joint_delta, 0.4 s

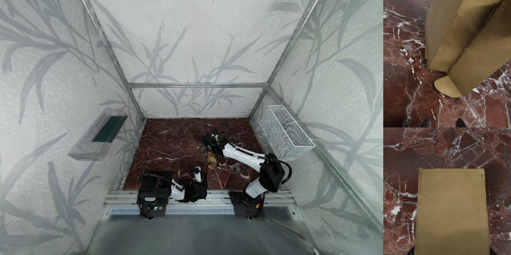R joints 46 92 68 -42 30 50, 317 -106 139, 59 -11 -80, -19 -98 0, 51. L joints -89 102 28 42 -55 -56, 139 -38 64, 82 -48 -32, -31 -83 46, 22. Camera -116 47 878, 64 0 -77, 0 -100 -1

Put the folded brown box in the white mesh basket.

R500499500498500500497 L495560612420473466488
